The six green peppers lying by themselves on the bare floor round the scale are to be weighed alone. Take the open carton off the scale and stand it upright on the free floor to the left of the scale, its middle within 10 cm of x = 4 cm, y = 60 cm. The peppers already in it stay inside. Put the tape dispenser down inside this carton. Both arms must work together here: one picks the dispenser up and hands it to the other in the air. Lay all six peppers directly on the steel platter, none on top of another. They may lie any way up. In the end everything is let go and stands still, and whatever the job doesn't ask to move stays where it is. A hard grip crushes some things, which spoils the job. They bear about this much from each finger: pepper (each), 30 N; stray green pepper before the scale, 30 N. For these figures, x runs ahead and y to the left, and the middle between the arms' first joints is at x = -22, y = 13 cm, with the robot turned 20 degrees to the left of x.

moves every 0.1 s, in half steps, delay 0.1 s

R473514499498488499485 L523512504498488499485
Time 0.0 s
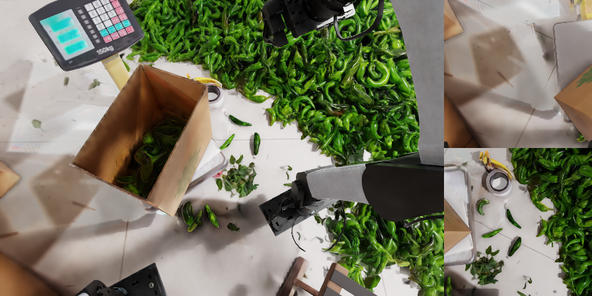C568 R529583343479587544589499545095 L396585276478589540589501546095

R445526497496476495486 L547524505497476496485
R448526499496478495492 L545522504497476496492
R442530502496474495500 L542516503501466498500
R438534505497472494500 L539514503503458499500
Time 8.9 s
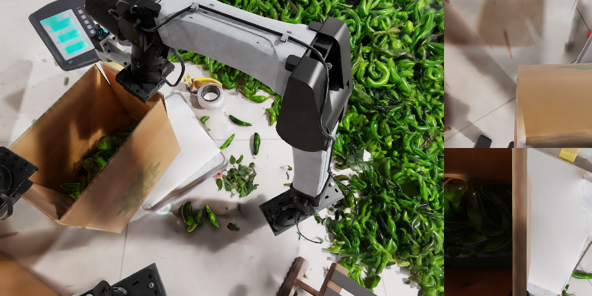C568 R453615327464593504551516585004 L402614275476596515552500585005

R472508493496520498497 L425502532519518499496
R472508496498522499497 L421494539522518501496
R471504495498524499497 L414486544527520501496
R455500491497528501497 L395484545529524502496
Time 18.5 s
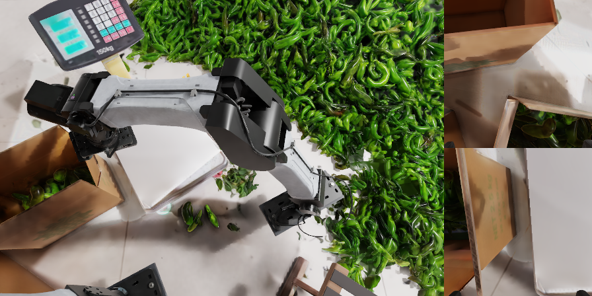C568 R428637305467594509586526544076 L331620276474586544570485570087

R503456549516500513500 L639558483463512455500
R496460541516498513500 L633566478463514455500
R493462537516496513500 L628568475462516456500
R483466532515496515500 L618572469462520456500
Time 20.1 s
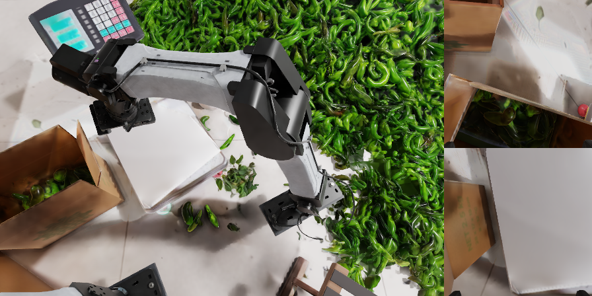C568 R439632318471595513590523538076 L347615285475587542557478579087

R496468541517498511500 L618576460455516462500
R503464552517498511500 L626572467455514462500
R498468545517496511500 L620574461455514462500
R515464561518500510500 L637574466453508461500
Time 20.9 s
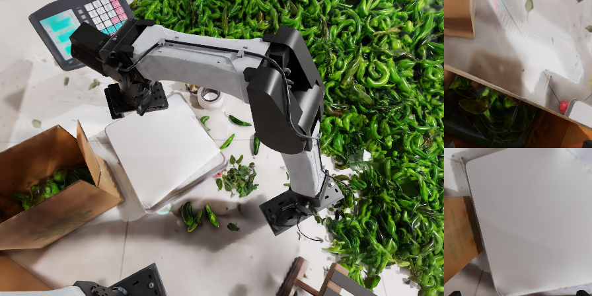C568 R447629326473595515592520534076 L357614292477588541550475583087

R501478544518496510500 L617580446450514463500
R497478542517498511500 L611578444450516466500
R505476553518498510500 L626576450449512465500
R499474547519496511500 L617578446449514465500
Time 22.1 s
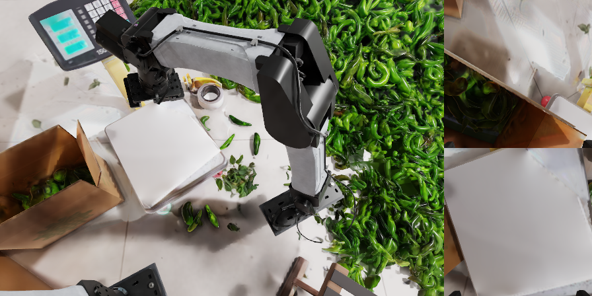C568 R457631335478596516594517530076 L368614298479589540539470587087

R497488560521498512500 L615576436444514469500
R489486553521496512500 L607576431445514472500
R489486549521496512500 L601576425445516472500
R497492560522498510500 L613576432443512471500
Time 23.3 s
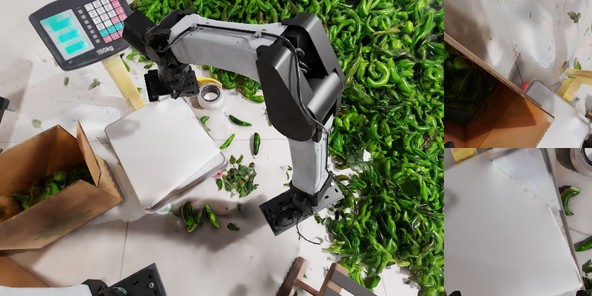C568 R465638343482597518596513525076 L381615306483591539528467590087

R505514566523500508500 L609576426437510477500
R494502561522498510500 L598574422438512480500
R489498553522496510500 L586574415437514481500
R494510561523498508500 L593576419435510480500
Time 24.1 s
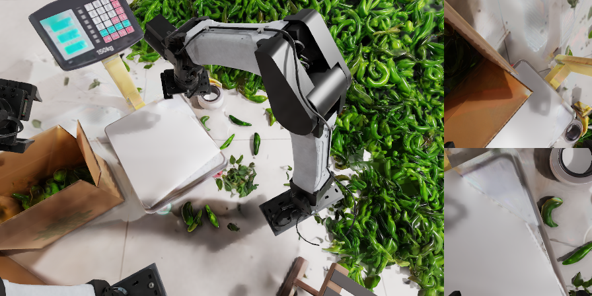C568 R472646350484596522597512520076 L396615312488592537517465592087

R501540569521500503500 L586588422431504485500
R513554576521502500500 L600590427429504484500
R507542566521500500500 L589588421430508486500
R512548570521500500500 L590588419430506486500
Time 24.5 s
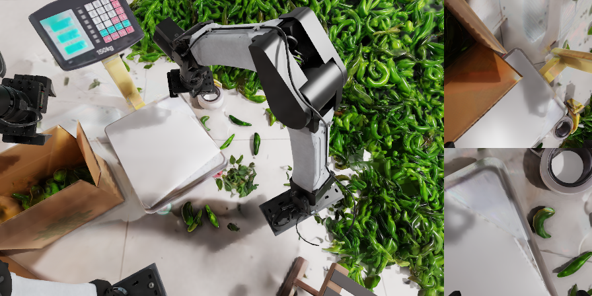C568 R475651354485596524598511518076 L402616316490593536509465593087

R498528561521498503500 L569582408431508492500
R505538569522498501500 L577586414431506492500
R516552575522502501500 L590592419430504491500
R512542566521500500500 L577588414430508494500
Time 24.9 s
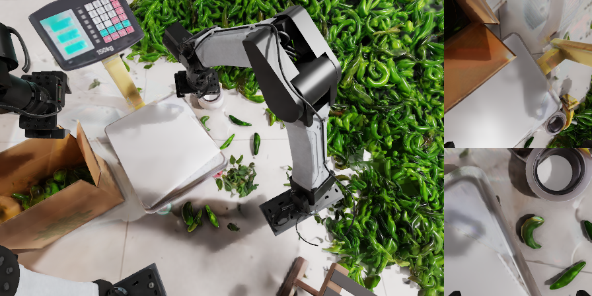C568 R478657359488596525598509515076 L410619319493594534501466594087

R517548569522500498500 L580590414428506494500
R503528561522498501500 L559584402430510498500
R510540569522500501500 L566588409430508498500
R520552575522502498500 L579596411429506497500
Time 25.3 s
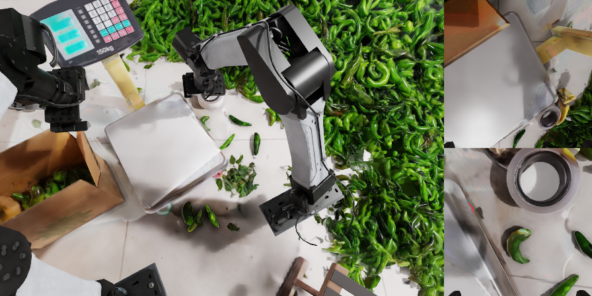C568 R483665364490596527599507512076 L419622324497595532492468594087

R516544566522500498500 L567590407429510500500
R520548568520500497500 L569594408429508500500
R507528558521498500500 L550584397430512503500
R512538569522500498500 L552586401430510503500
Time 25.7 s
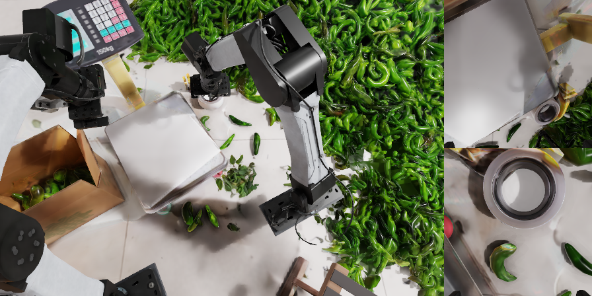C568 R488673368494596527600504508076 L427626328500596529485471594087

R521548578523502496500 L555590400430512503500
R513538571522500498500 L549586395430516503500
R514536574523500499500 L550588393430516503500
R502518572525498500500 L540582390432516504500
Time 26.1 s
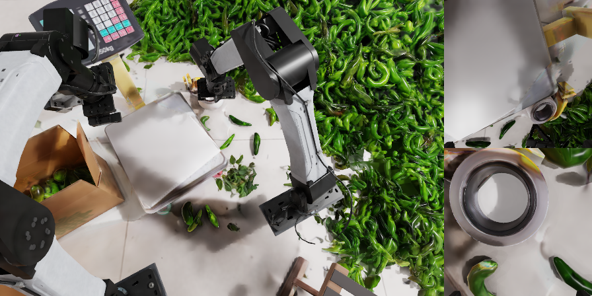C568 R493680371497596527600501505076 L431628331501596528479473594087

R499520577527498501500 L538578389433518506500
R501524576525498500500 L535578387433520506500
R502526572523498499500 L533576386434524507500
R502522567522498501500 L529574386433524509500
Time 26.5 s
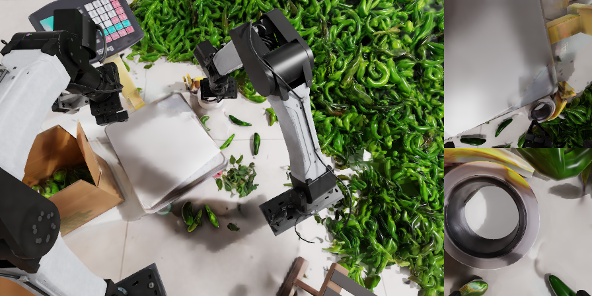C568 R495686376499596529600501503076 L434630332502596527474475593087

R499516564522496501500 L525574384433524509500
R497512560522496501500 L525574384433526509500
R495510559522496501500 L524574381433526509500
R496508557521496500500 L524574381433526509500
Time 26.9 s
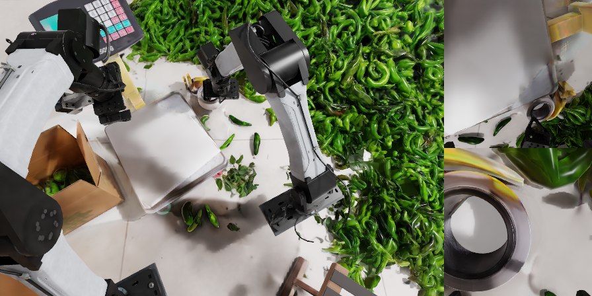C568 R497690378499596529600500502076 L435631333502596526472475593087

R496508557521496500500 L523572383433526509500
R499510556521496500500 L523572383433526509500
R496506553521496500500 L523572383435526510500
R495502547521496500500 L522572377433528509500
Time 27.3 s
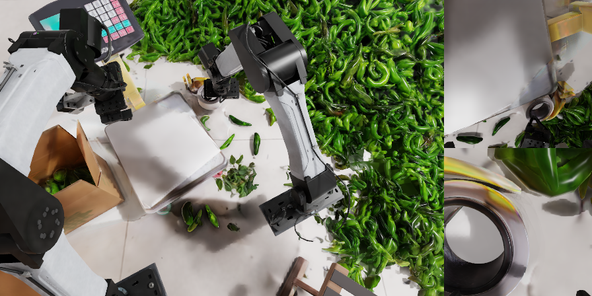C568 R497692380500595530600500501076 L436631333502596527471475593087

R493498546521496500500 L522572377433528509500
R493496546521496500500 L519572378435528510500
R491496545521496500500 L519572378435528510500
R491496545521494500500 L516566379435526510500
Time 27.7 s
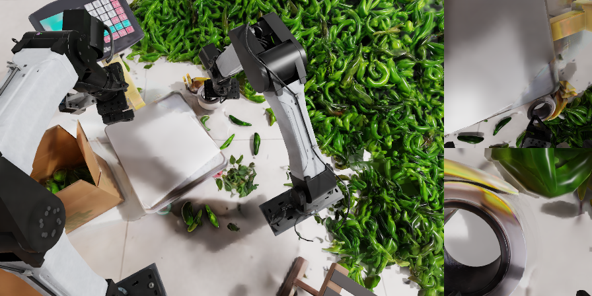C568 R498692380500595531600500501076 L437632333503597525472477593087

R491494541518496501500 L507552383441522508500
R493494533515496501500 L497532393450518509500
R494492524510498503500 L492514407459512505500
R496494516507500504500 L493504421464508503500
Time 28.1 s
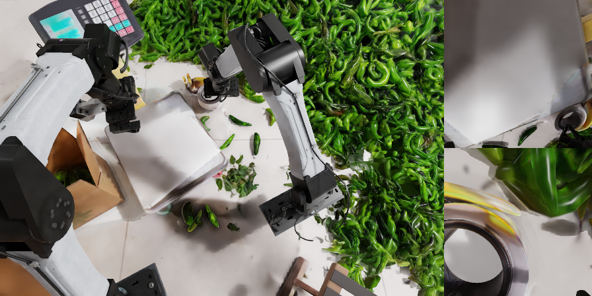C568 R497693384500593536600499504076 L439639328501599513481488597087

R496498507 L496500432470504501500
L500498443475502500500
L501498453479500500500
R500502496 L501498462484498500500
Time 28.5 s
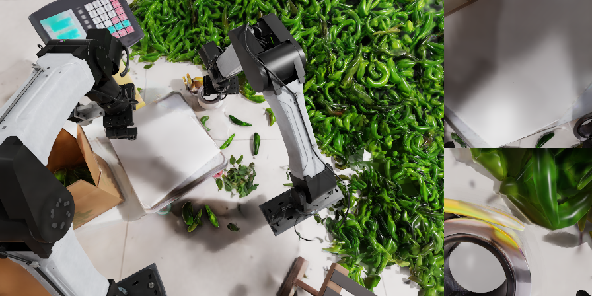C568 R497692386499592539600500504076 L439640323500600505484495599087

R500502496 L500496470487498499500
R500502496 L500496479491498500500
R500502496 L501496489
R500502496 L501496498
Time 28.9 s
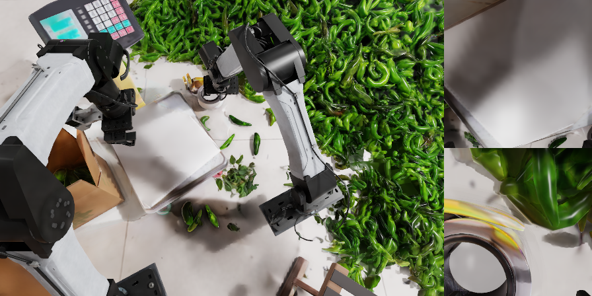C568 R497692386499592539600500504076 L439640319500600499484501599087

R500502496 L501496503
R500502496 L500496504
R500502496 L501496507
R500502496 L501496507
R500502496 L502496505
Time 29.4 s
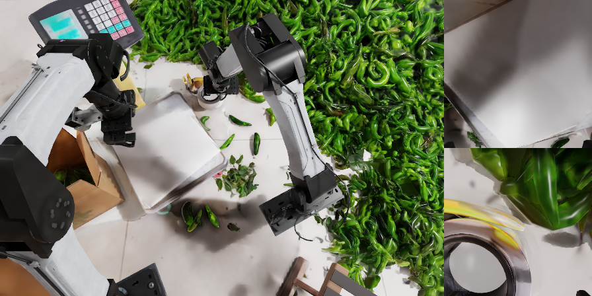C568 R497692386499592539600500504076 L439640318500600497484503599087

R500502496
R500502496
R500502496
hold
R499524502498500499494
R498546508498500499494
R499558515500500500488
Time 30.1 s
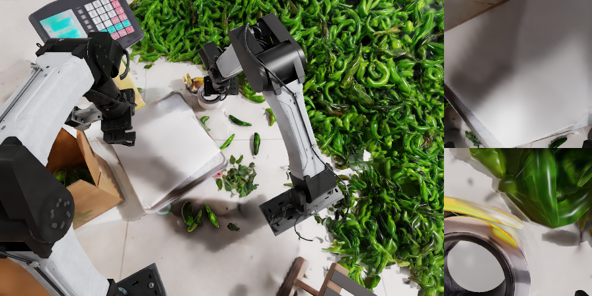C568 R497694386499593538600499503072 L439639318500600498484502599087

R495554525504500502488
R493524528507500504488
R497508521505498503488
R499498513504498502488
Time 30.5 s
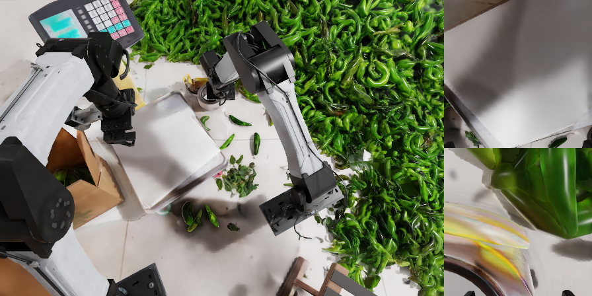C568 R496702387500593537600499503055 L439639318500600498484502599087

R501498510503498499488
R501498510503498499488
R502496508503498499488
R503496506503498499488
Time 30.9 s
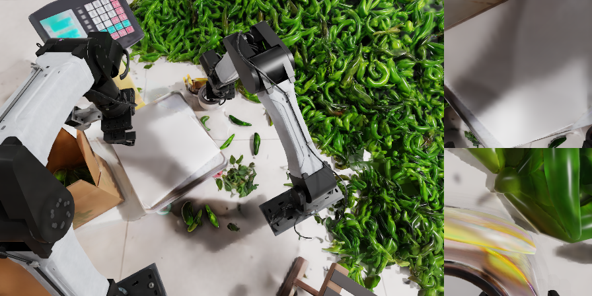C568 R496702388499593538600500503037 L439639319500600498484502599087

R504496505501500498488
R504496502501500498488
R503496499501500498488
R503458495501498498488
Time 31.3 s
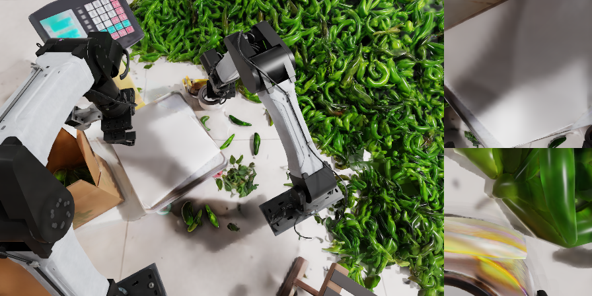C568 R496702388499592538600500503025 L439639319500600498484502599087

R504418493501498498494
R512376479501496498494
R514338475504496500494
R502356496509496505504
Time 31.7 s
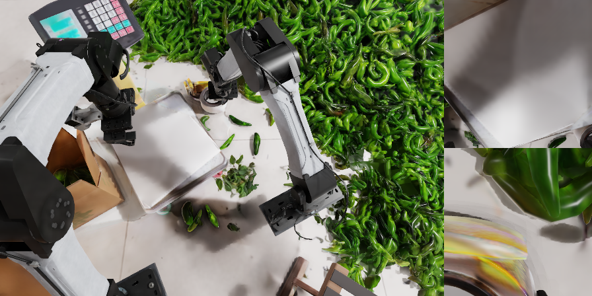C568 R499696383501594533600497505025 L439639319500600498484502599087

R502354492512496507500
R512364475511496506500
R521364436505494503500
R515354426504492505500
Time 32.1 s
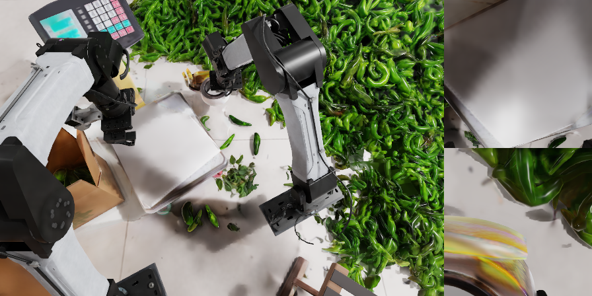C568 R502678379500594535600497507025 L439639319500600498484502599087

R495376426508492507500
R482406424508492507500
R472436414506492506500
R477460435504496505500
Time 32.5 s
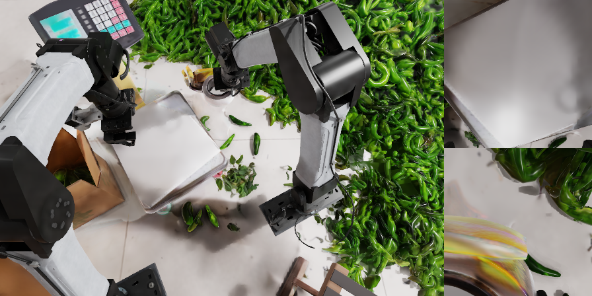C568 R504663370498593537600498510025 L439639319500600498484502599087

R476464441506500506500
R468464446510502508500
R461464430511502509500
R464464448511502509500
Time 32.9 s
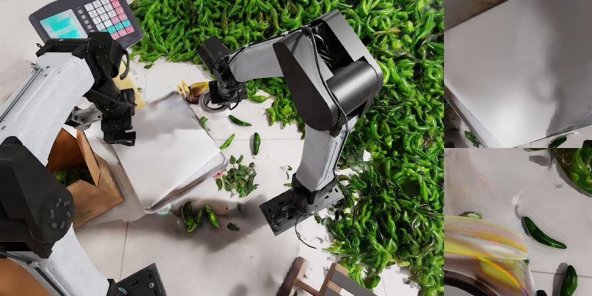C568 R501662355498594533599497515025 L439639319500600498484502599087

R463466452511504509500
R461468451511506509500
R457470437512504507500
R462470449510504508500
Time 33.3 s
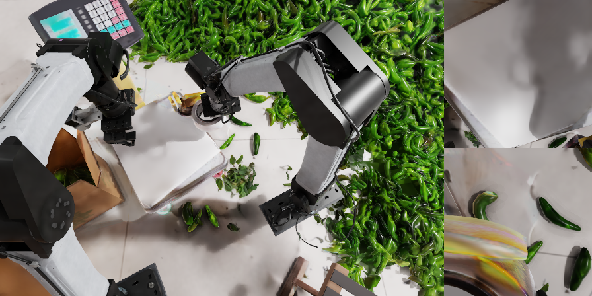C568 R496661345498594534598496517025 L439639319500600498484502599087

R461468451510504510500
R461468451511508509500
R456470439511506509500
R461470451510504508500
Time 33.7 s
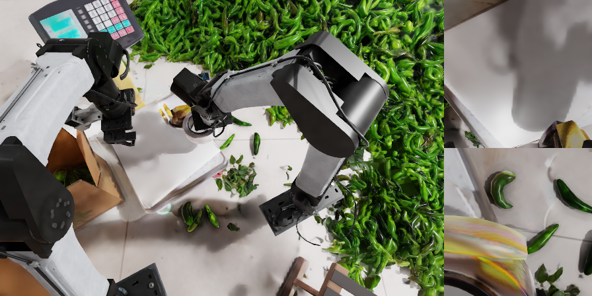C568 R490661335497594534598496520025 L439639319500600498484502599087

R462472454509506509500
R460470453510508508500
R454470447511508509500
R453470453509506509500
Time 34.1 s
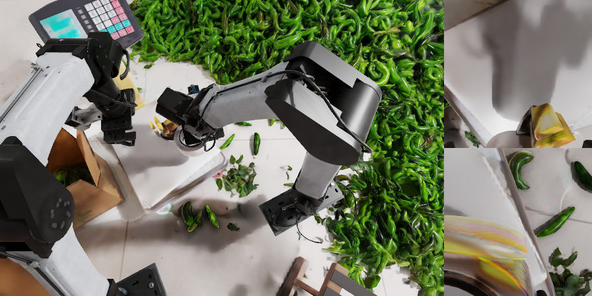C568 R484661325497594534598495522025 L439639319500600498484502599087

R458466468509508509500
R465464481509508509500
R468464483510508508500
R472468480508506507500
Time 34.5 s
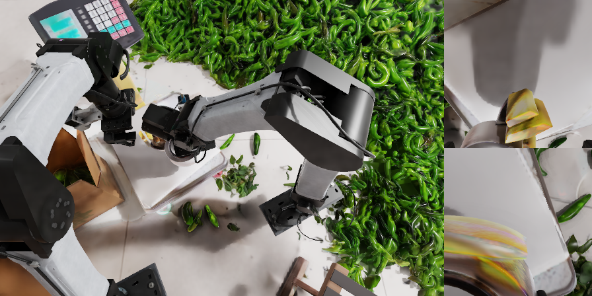C568 R479659318495594535597497522025 L439639319500600498484502599087

R475470484508506507500
R478472490509506505500
R481472494509504505500
R479472493509504505500
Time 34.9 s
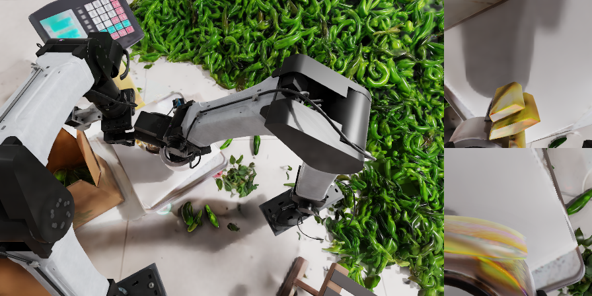C568 R476657314495594535597497522025 L439639319500600498484502599087

R479472493508504507500
R479472493508504507500
R483474498508504507500
R486476501508504507500
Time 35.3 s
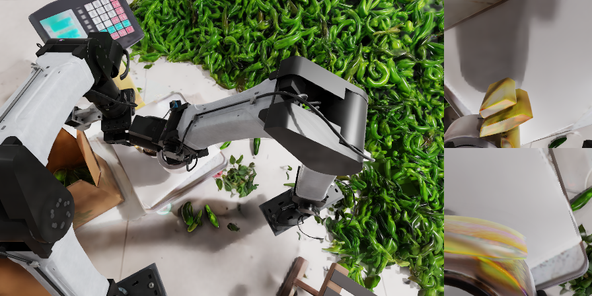C568 R475656312495594535597497522025 L439639319500600498484502599087

R486478504510504508500
R485478506510504508500
R485478506510504508500
R485478506510504508500
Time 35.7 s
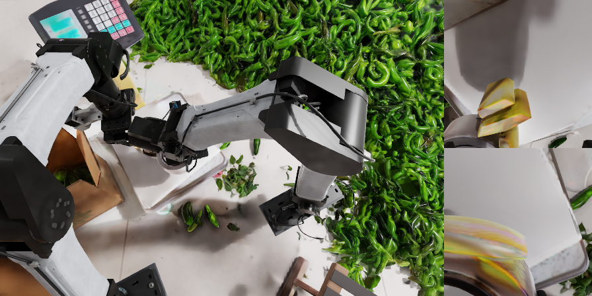C568 R475656312496594535598497522025 L439639319500600498484502599087

R485480506508502507500
R488482505506502506500
R493486505
R496490503
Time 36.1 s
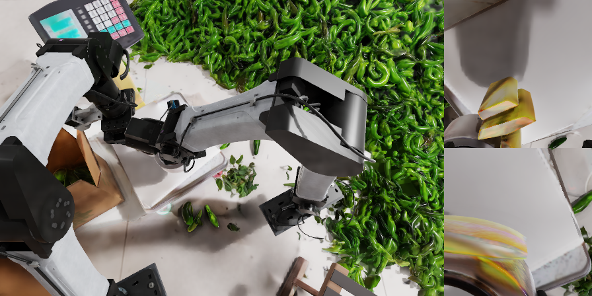C568 R474655312495593538598497521025 L439639319500600498484502599087

R499492502
R498494499
R498494499
R500496500
